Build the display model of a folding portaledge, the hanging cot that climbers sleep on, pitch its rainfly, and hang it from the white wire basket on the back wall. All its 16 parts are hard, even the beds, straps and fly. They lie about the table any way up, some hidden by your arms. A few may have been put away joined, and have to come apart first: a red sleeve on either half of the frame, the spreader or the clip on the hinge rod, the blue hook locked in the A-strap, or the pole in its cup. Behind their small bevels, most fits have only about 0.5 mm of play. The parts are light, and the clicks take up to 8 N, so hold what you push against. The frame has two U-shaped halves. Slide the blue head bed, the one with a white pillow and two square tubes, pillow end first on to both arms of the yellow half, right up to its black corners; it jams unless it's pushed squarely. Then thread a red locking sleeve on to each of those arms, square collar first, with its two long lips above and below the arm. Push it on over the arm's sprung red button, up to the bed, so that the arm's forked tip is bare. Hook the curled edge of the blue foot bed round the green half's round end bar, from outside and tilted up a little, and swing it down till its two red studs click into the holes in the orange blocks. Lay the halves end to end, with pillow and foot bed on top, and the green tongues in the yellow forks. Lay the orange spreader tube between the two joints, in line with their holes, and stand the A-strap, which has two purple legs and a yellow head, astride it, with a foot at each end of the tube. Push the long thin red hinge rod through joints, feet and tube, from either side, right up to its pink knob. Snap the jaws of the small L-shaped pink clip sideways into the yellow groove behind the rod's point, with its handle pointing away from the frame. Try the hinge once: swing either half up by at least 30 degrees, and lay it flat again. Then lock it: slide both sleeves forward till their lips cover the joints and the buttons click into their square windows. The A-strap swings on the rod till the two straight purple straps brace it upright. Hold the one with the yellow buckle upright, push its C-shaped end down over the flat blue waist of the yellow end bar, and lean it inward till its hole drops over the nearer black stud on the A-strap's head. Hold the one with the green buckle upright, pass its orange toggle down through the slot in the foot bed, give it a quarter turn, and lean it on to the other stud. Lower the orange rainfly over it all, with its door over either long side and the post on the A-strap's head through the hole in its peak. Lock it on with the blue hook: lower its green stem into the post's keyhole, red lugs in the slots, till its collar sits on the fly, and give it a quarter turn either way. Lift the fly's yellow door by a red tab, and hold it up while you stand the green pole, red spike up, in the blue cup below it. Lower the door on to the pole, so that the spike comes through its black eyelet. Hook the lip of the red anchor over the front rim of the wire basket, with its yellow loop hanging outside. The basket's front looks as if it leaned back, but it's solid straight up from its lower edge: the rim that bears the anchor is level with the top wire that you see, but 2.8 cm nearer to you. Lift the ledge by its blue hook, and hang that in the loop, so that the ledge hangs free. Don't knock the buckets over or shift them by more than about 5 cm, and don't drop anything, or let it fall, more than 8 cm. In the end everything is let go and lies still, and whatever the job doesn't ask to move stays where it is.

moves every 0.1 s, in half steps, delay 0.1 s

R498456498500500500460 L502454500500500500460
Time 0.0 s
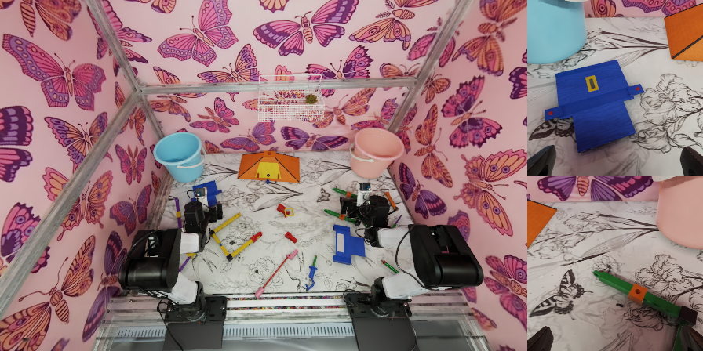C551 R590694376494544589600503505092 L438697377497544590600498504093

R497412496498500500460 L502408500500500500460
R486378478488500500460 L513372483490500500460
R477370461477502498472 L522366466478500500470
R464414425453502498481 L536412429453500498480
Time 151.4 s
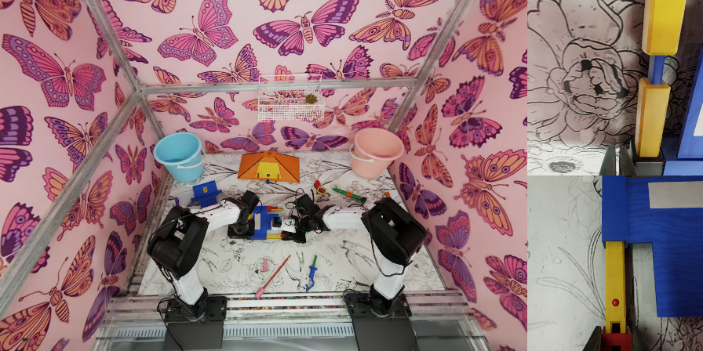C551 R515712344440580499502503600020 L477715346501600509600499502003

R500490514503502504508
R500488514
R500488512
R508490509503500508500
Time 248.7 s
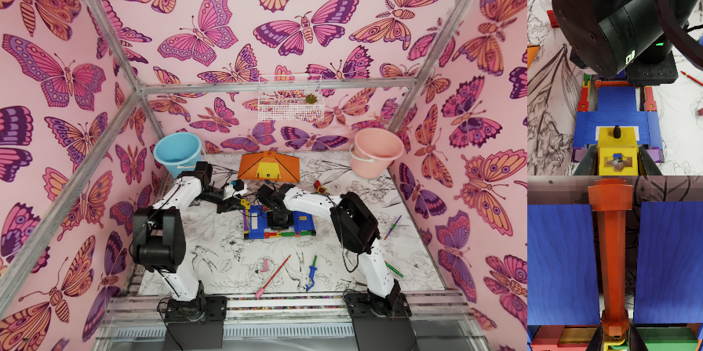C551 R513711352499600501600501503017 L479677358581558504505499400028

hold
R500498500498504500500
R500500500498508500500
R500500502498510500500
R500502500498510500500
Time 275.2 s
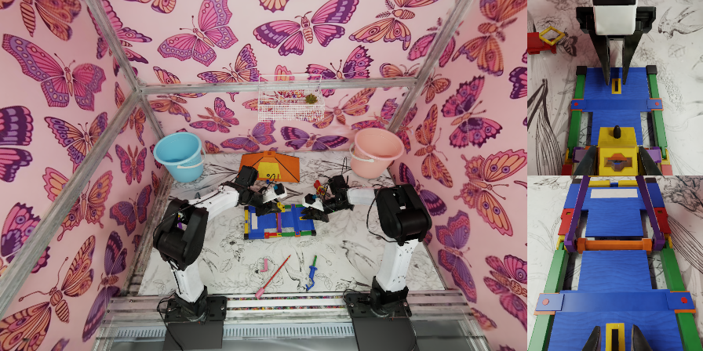C551 R537705364418556496496501600021 L513687359580559503506498400028

L502514502
L502512502
L502510502
L502510502
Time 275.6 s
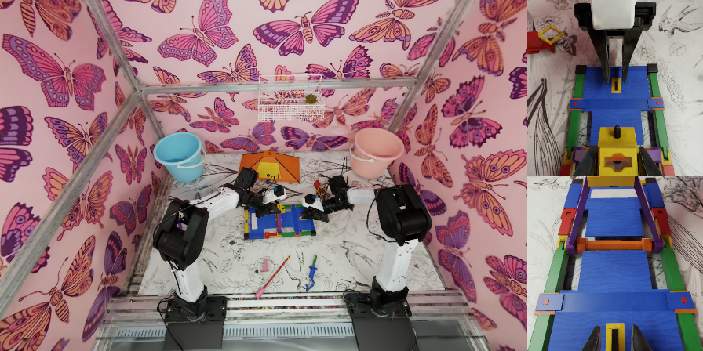C551 R537705364418556496496501600021 L513688359581559504506499400028

L500510502
L502508502
L500510502
L500510502
L500510500
L500510500
L500508500
L500506498
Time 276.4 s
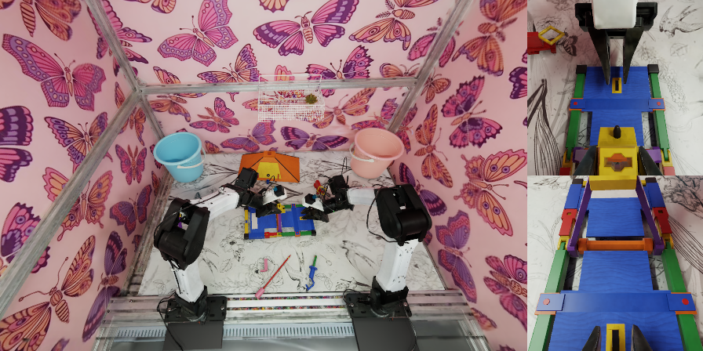C551 R537705364418556496496501600021 L514688360581558504506499400028

L498504498
L498504498
L498504498
L498504498
L498504498
L498504498
L498504498
L500504498
hold
L498504498
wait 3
R500510498499500496540 L498500500
R497518496499500494540 L498498500498498502490
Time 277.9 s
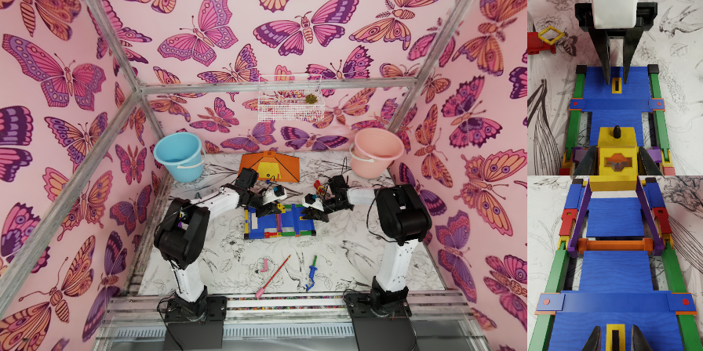C551 R537705364418556496496501600030 L514689360581558504506499400028

R497518496499500494528
R497518494497500494507 L498496500
R499516494 L498494502501496504490
R497520492 L498494502
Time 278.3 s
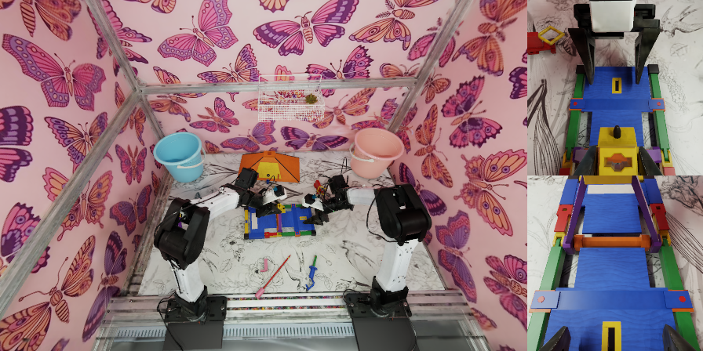C551 R538706364419558497496500600066 L514689360581558504506499400028

R497522492 L498494502
R495524493 L498494502
R494526491 L498494502
R492522491 L498494500
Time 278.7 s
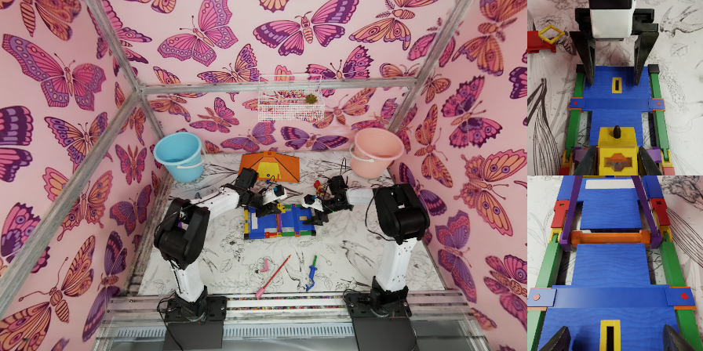C551 R538707365419558497497501600066 L514689360581558504506498400028

R490520490498496498500 L498492502
R490516488 L498492502
R488516488496494499500 L498492502
R490512488 L498492502
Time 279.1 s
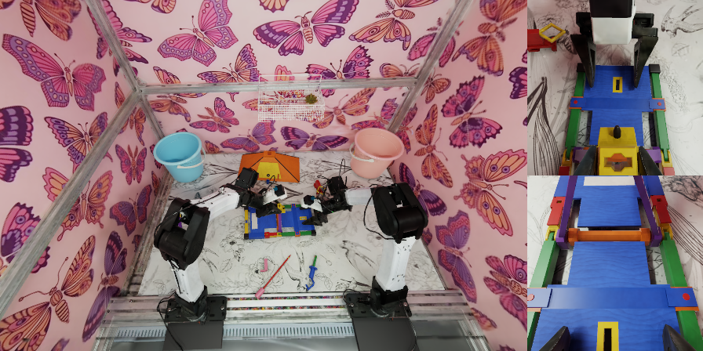C551 R537709365419558497497500600066 L514689360581559505507498400028

R490512488 L498494502
R492512487 L498494502
R494512487 L500494502
R494512487 L500494502
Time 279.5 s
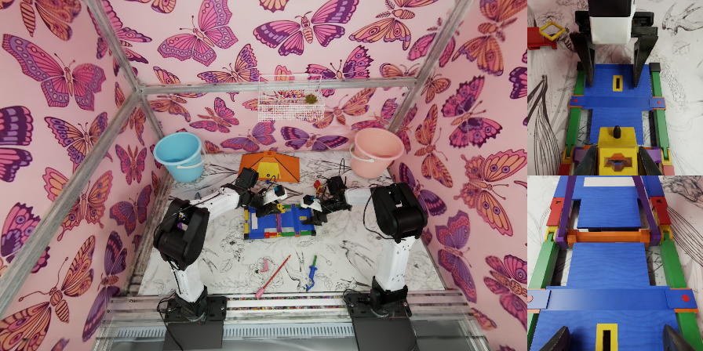C551 R537709365419558497496500600066 L513689360580560505508498400028

R494512487 L502494502
R496512489 L502494502
R498512490 L502494502
R503512491 L502494502
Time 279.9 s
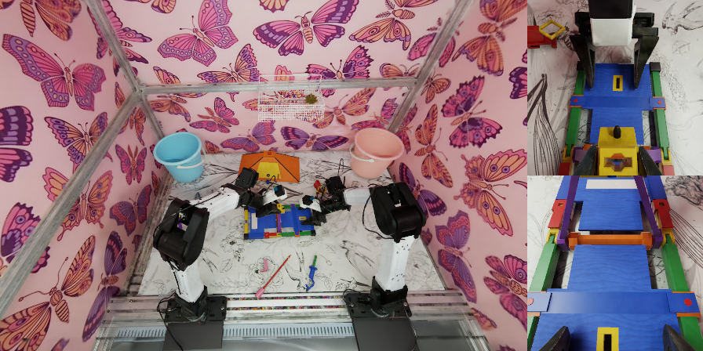C551 R536709365418557495495501600066 L513689360579561505508498400028

R503512491 L502496502
R503512491 L502494502
R503512491 L502496502
R503510491 L502496502
R503510493 L502496502
R503512491 L502496502
R503510491 L502496502
R503510491 L502496502
R503512491 L502496502
R503510491 L502496502
R503510491 L502496502
R503510491 L502496502
R503512491 L502496502
R503510491 L502496502
R503510491
R503510491
R503510493
R503512491
R503512491 L500502500
R503510493
R503510491 L500504500
R503510493 L500506500500502500490
R503510491 L500506500
R503510493 L500506500
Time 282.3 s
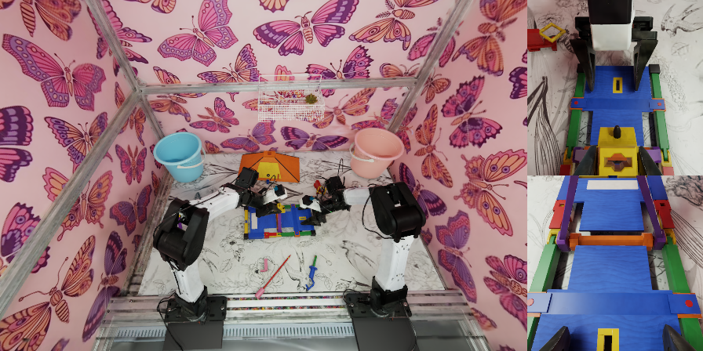C551 R536709365418557495495501600066 L514688360580560505507498400028

R505512493 L500508500
R503510491 L500508500
R503510491 L500508500
R503512491 L500508500
R505512493 L500508500
R503510493 L500508500
R503510491 L500506500
R503510493 L500504500
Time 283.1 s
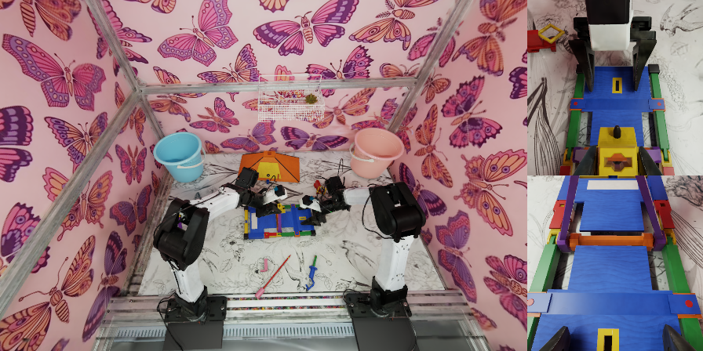C551 R536709365418557495495501600066 L514688359580560504506499400028

R505512493
R504512491
R503510491
R505510493 L500502500498500500515
R505512493 L500502500498500500515
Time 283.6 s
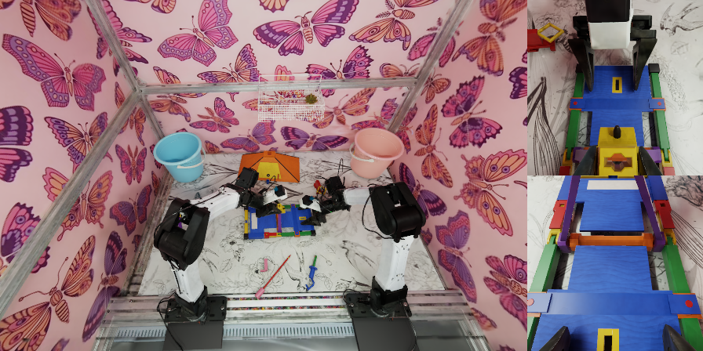C551 R536709365418557495494501600066 L514689360580560504506499400029

R503512491 L500502500498500500512
R503510493 L499504496
R505510493 L497504494
R505510493 L497504496
R505510493 L497504494
R503512491 L499504494
R503512493 L474486492498498500500
R505512493 L448470491
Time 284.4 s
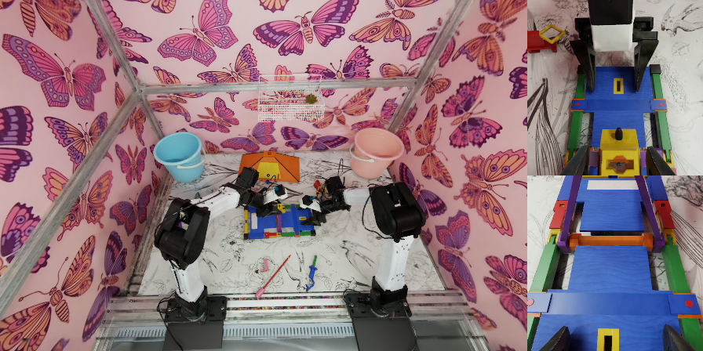C551 R536709365418557495494501600066 L514688360580560504506499400041

R505510493 L445470463497490505500
R505512493 L450468436497482507500
R503510493 L465478409496478511500
R505510493 L478490433496480511500
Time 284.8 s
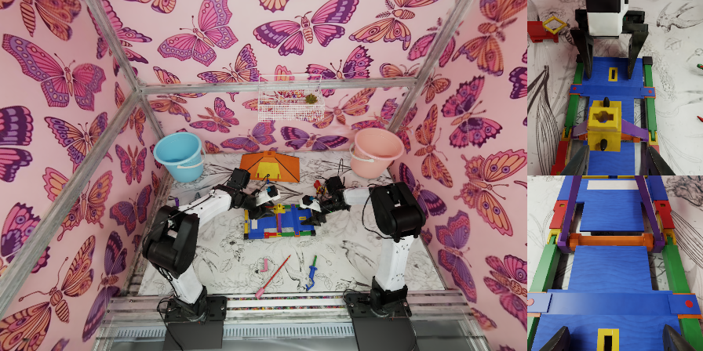C551 R536709365418557495494501600066 L507685354579561506510497401041

R505512493 L479498441496476513500
R505512493 L473508442494470513500
R505510493 L466510425493464516500
R505510493 L476500447498470513500
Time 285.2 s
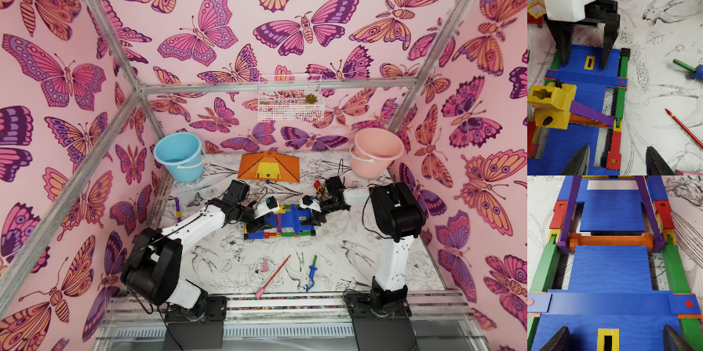C551 R536709365418557495494501600066 L504684341575565510518494402041

R503510493 L476500456498468513500
R505510493 L471512450495464515500
R505512493 L465524429493462516500
R505512493 L468516449494466513500
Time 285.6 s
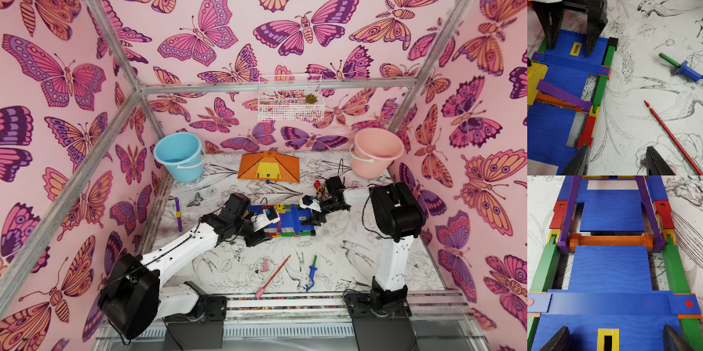C551 R536709365418557495494501600066 L503684330571569516528494404041

R503510493 L466520455494464513500
R505512493 L465528453495460515500
R505512493 L460536434493458518500
R505510493 L465526451494464513500
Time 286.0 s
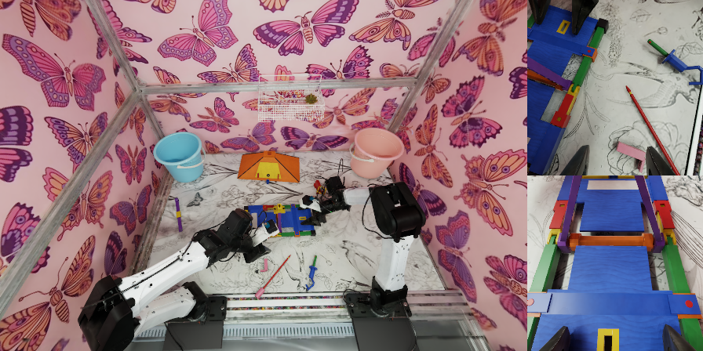C551 R536709365418557495494501600066 L501685319566572521537493408041

R503510493 L461530462497460515500
R503512493 L458538461495456515500
R505510493 L455546443495456517500
R505510493 L459534465498460513500
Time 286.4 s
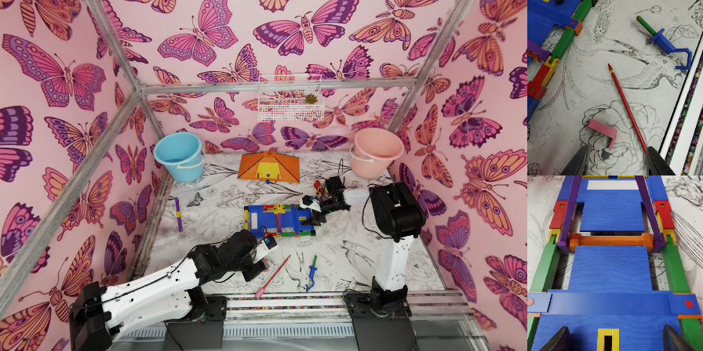C551 R536709365418557495494501600066 L499689307559577524546492411041

R505512493 L459534475500454512500
R505512493 L459540473500452514500
R505510493 L458544457500454514500
R505512493 L461536473502458510500
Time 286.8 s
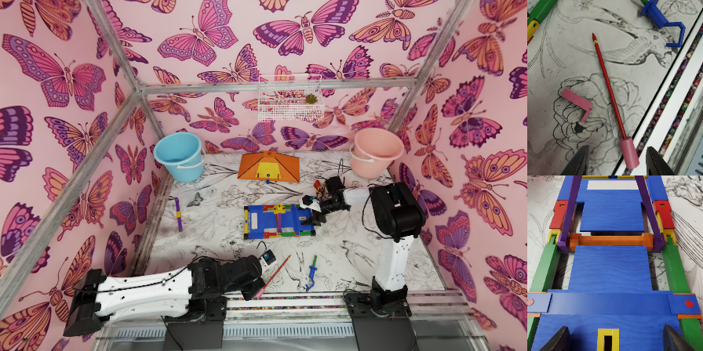C551 R536709365418557495494501600066 L496693296552581526554492416041

R505510493 L461530489505454507500
R505510493 L465526498507456507500
R505510493 L469522495507462505500
R505510493 L473518499509468503500
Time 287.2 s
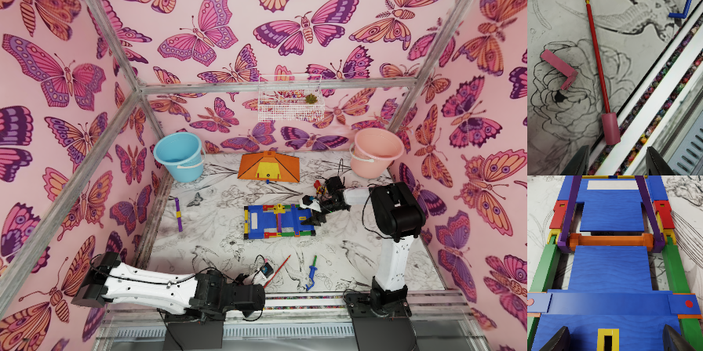C551 R536709365418557495494501600066 L493698288544585529563493423041

R505512493 L479510506508470501500
R505510493 L481506509510474500500
R505510493 L484502511510476498500
R505512493 L488500510511480496500
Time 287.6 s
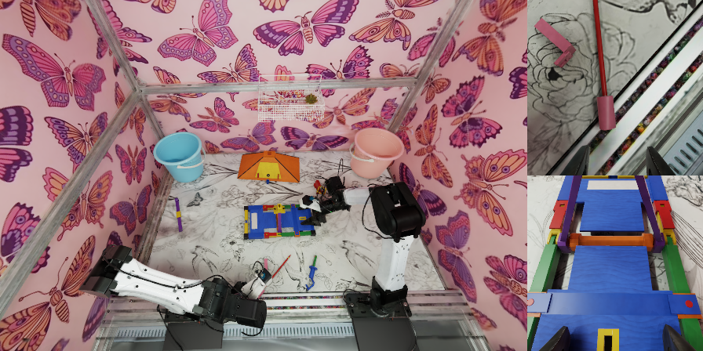C551 R536709365418557495494501600066 L491702285538587530570494428041

R505512493 L492498510511482496500
R505510493 L492498510511482496500
R505510493 L492494514511484496500
R505510493 L495490519511486496500
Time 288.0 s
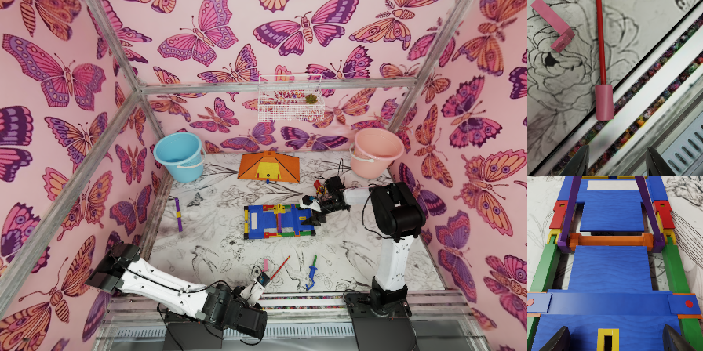C551 R536709365418557495494501600066 L490704283535588532573496431041

R505512493 L498486523511488494500
R505512493 L500486522513490494500
R505512493 L500486522513492494500
R505510493 L500486522513492494500
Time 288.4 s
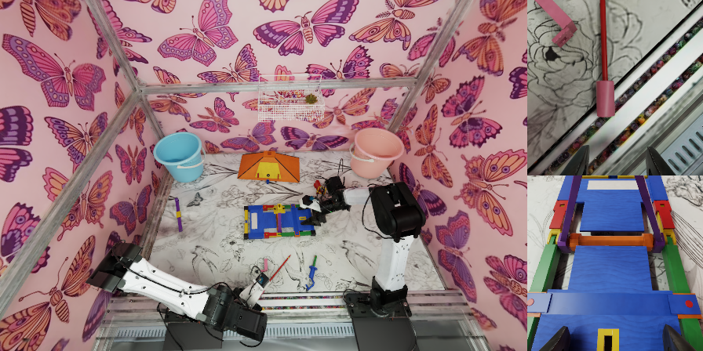C551 R536709365418557495494501600066 L489704283534588532574496433041

R505512493 L502488520511494496500
R505510493 L501490516509496496500
R505510493 L502492510506498497500
R505510493 L501496506
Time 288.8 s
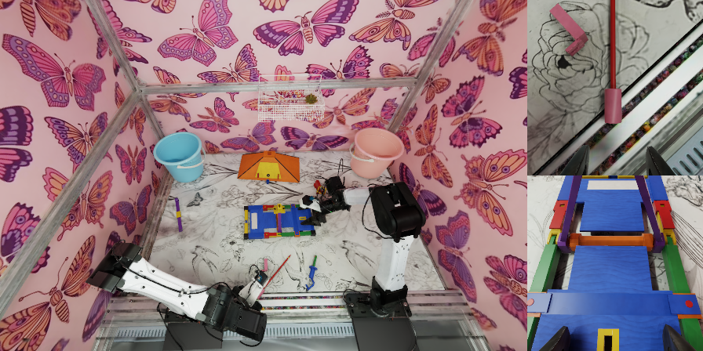C551 R536709365418557495494501600066 L490703285535586537576497435041

R505510493
R505510493
R505512493
R505510493
R505512493 L505520507
R505510493 L511536516
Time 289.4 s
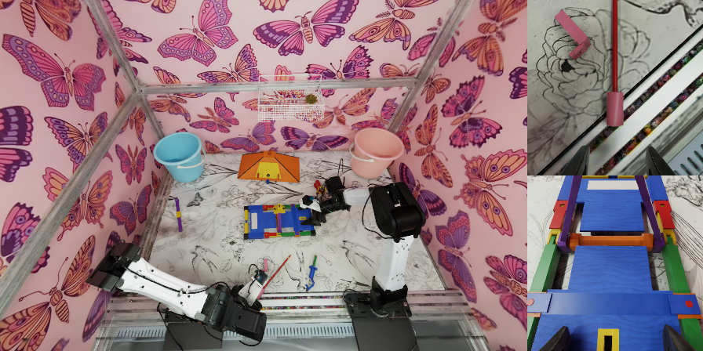C551 R536709365418557495494501600066 L490702285535585538576497435041

R505510493 L514548520
R505512493 L511548516
R505510493 L513542506498506502500
R505510493 L514536501496506501500
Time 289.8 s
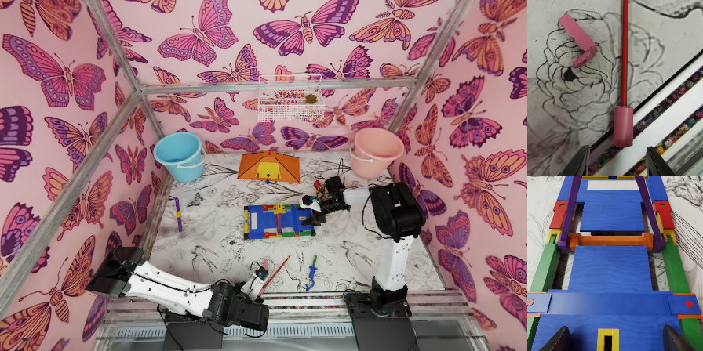C551 R536709365418557495494501600066 L491707290533585541578500437041

R505512493 L514530500496506499500
R505512493 L508526499496504499500
R505512493 L506526497496504499500
R505512493 L502528498494504501500
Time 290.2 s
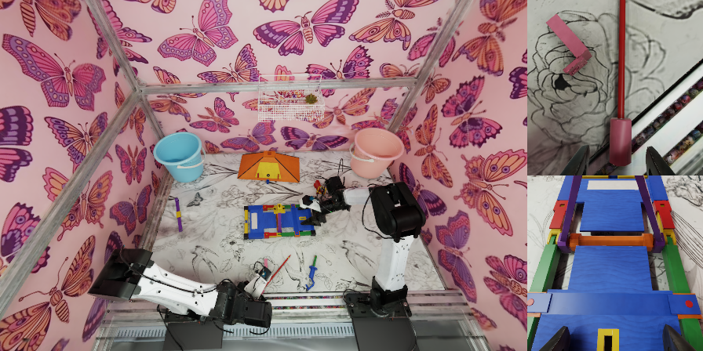C551 R536709365418557495494501600066 L493710290534585541577499437041

R505510493 L502530500494504503500
R505510493 L500528500494504503500
R505510493 L499524496494506503500
R505512493 L497520494494506501500
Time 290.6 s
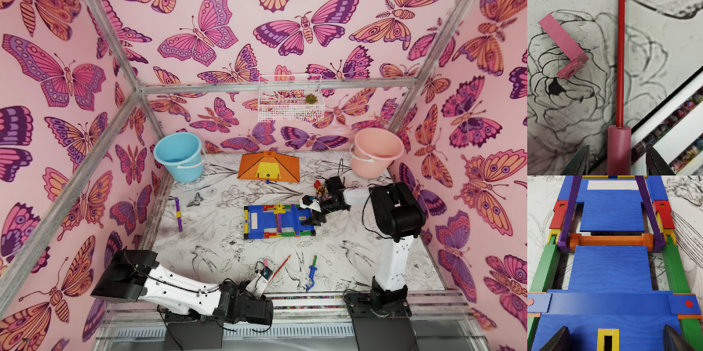C551 R536709365418557495494501600066 L494712291534585541578499437041

R505512493 L495518495496504503500
R505512493 L493518495496504503500
R505510493 L493516495496504503500
R505510493 L493516495496504503500
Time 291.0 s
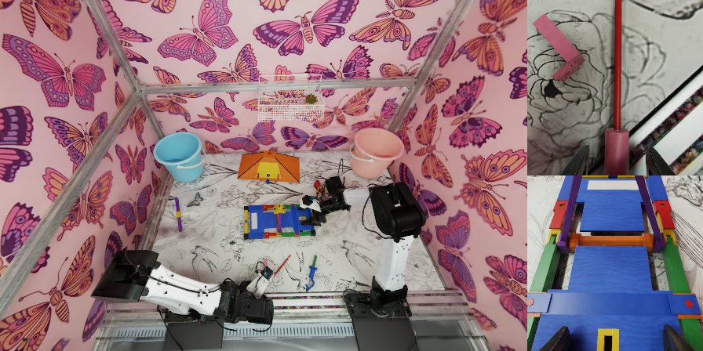C551 R536709365418557495494501600066 L494712291535585540577499436041

R505512493 L493512495
R505512493 L495508497
R505510493 L498504498
R505512493
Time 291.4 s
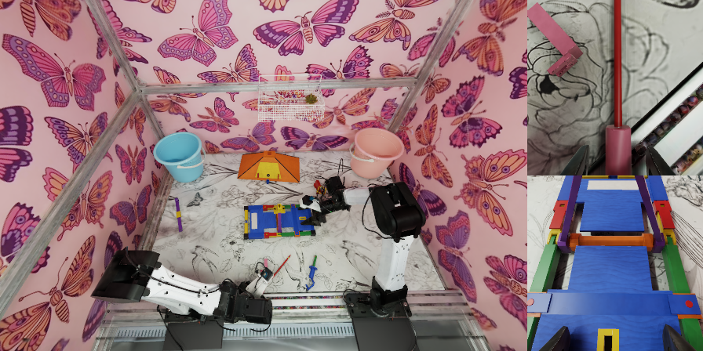C551 R536709365418557495494501600066 L494714291535585539576498435041

R505512493
R505512493
R505512493 L500500500500498500465
R505510493 L500500500500498500465
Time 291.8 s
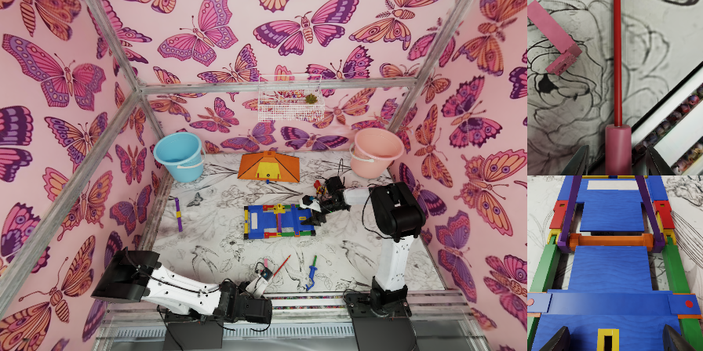C551 R536709365418557495494501600066 L493714291535586538576498435033

R505510493 L500500500500498500483
R505512493 L500500500500500500491
R505512493 L500500500500500500491
R505512493 L500500500500500500491
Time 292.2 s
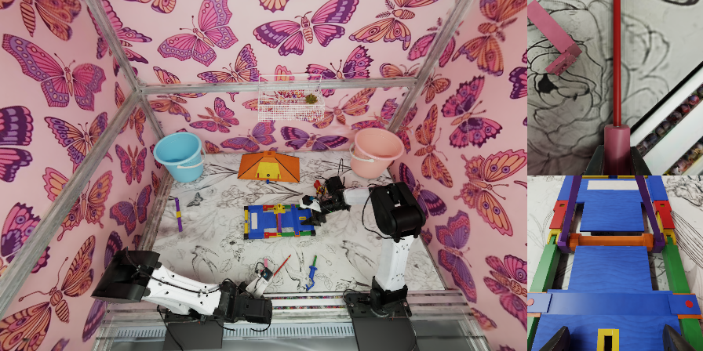C551 R536709365418557495494501600066 L493714291535586538576498435017

R505512493
R505512493
R505510493
R505510493
R505512493
R505510493
R505510493
R505512493
R505512493 L500476500
R505510493 L502452500
R505512493 L514438498498492498490
R505510493 L526436497497482496490
R505510493 L532464498498468500490
R505512493 L533488502500458502490
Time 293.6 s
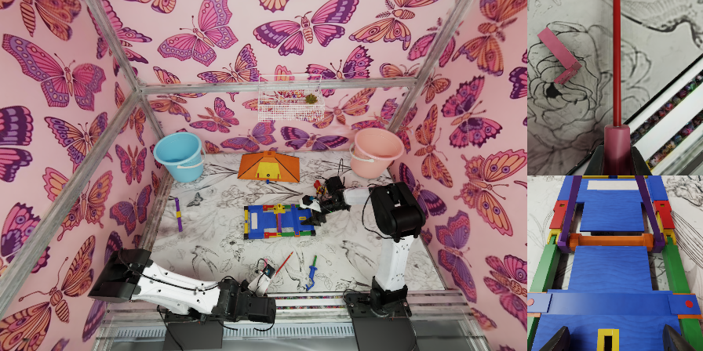C551 R536709365418557495494501600066 L497707290534586538579496439018

R505510493 L538500505502450502490
R505510493 L544496508504446497490
R505512493 L551488511505444493490
R505510493 L549490514505442493490
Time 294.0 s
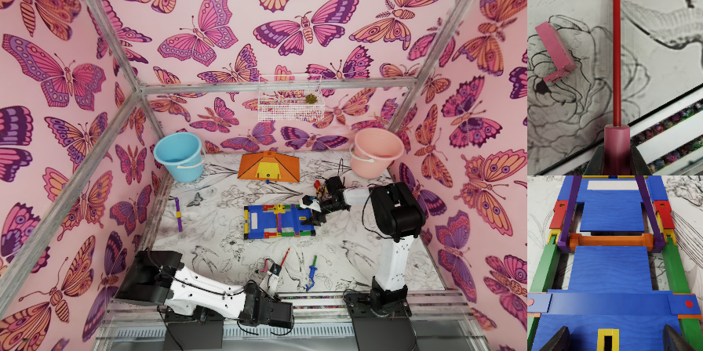C551 R536709365418557495494501600066 L503709291521588544591499458018

R505512493 L543492513507442495490
R505510493 L539494513508442497490
R505512493 L535496512508444499490
R503510493 L529496513506450499490
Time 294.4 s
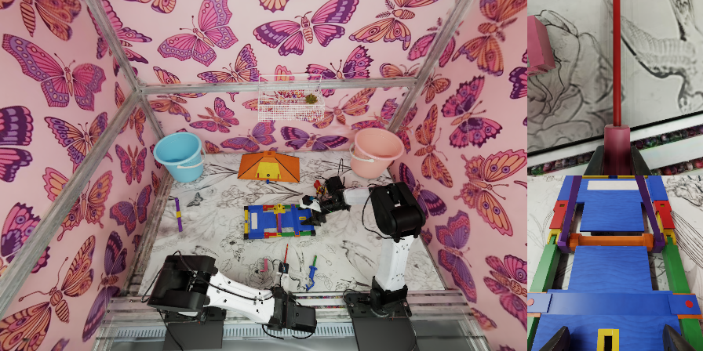C551 R536709365418557495494501600066 L512709291511587548598497483018

R505512493 L517496515506458501490
R505510493 L501500518507470503490
R505510493 L491504518507482505490
R505510493 L489508518507488505490
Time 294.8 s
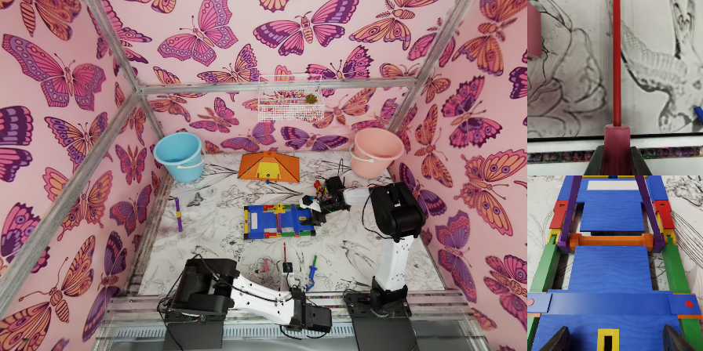C551 R536709365418557495494501600066 L517711292503587549600496501018

R505512493 L491510518507492505490
R505512493 L493512518507494505490
R505510493 L497512517507496503490
R505512493 L497510515507496503490
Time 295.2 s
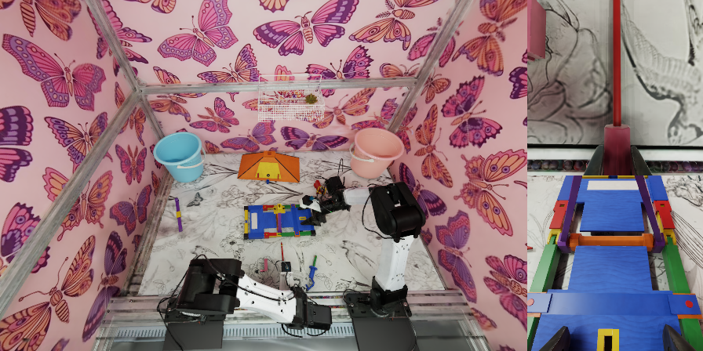C551 R536709365418557495494501600066 L516713294500587549600497505018

R505512493 L496506513507498503490
R505512493 L494504509505498503490
R505510493 L493502507
R505510493 L491502508
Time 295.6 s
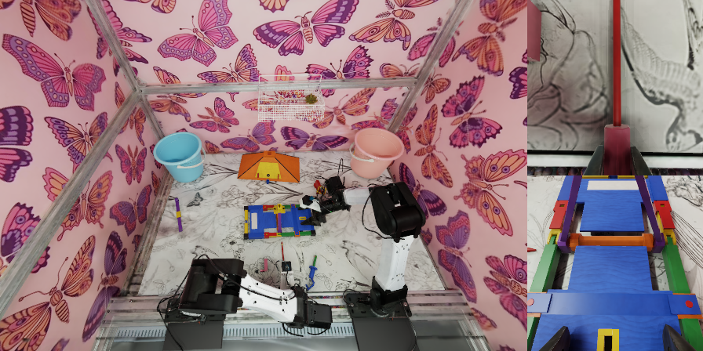C551 R536709365418557495494501600066 L517714295500587550600496506018

R505510493 L491502508505498503490
R505510493 L491502508
R505510493 L491502506
R505510493 L493500505
R505512493 L494498503
R505512493 L496498503
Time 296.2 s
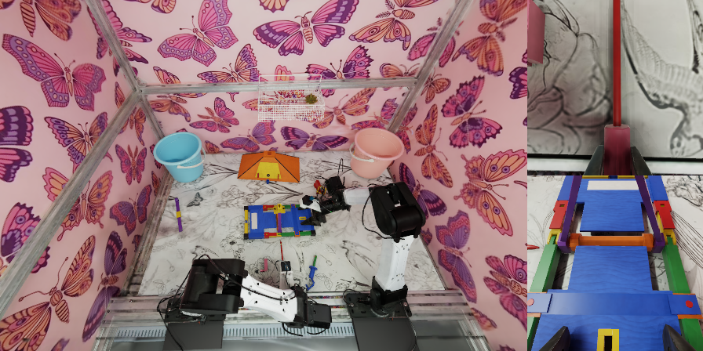C551 R536709365418557495494501600066 L516714295500586551600497506018

R505510493
R505512493
R505510493
R505512493
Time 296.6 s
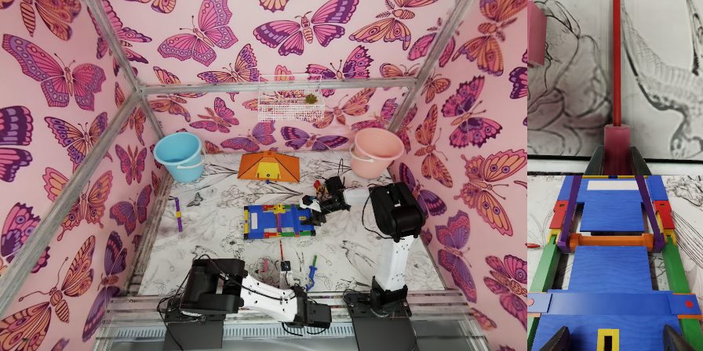C551 R536709365418557495494501600066 L516714296499586552600497507018

R505512493
R505512493
R505512493
R505512493
R505510493 L501500504
R505512493 L500498510502500502490
R505512493 L498498513
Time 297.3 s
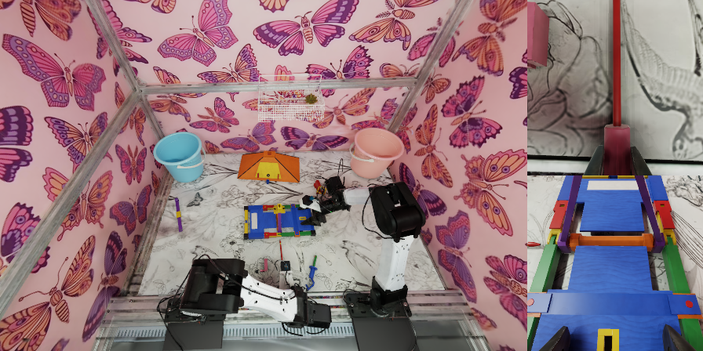C551 R536709365418557495494501600066 L516714296499586552600497507018

R505510493 L500500512504502501490
R505510493 L499500508
R505512493 L501500504
R505512493
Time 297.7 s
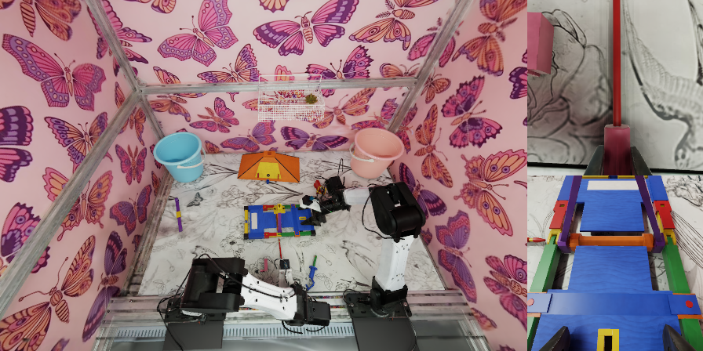C551 R536709365418557495494501600066 L515714297498585553600498508018

R505512493 L504500501
R505510493 L504500501
R505510493 L504500501
R505512493 L504500501
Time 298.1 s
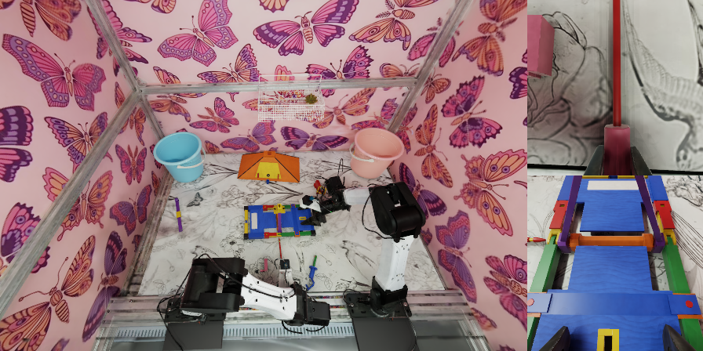C551 R536709365418557495494501600066 L515714298498584554600499507018

R505512493 L504500499
R505510493
R505512493
R505510493
